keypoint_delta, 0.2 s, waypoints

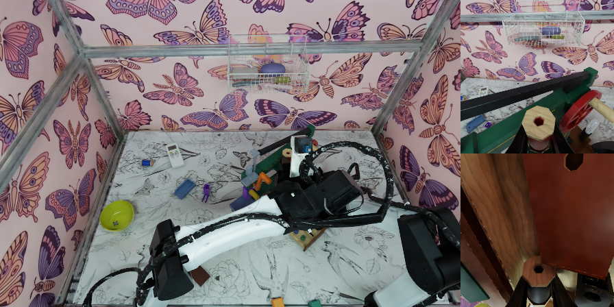R 237 848 422, -32 90 30, 47 42 -78, 24. L 136 530 417, -13 23 96, 99 3 12, 23. Camera 880, -1 77 64, 100 2 0

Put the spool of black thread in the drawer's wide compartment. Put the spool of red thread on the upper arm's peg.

R500500500506505491494495509 L500502500489500499511501501
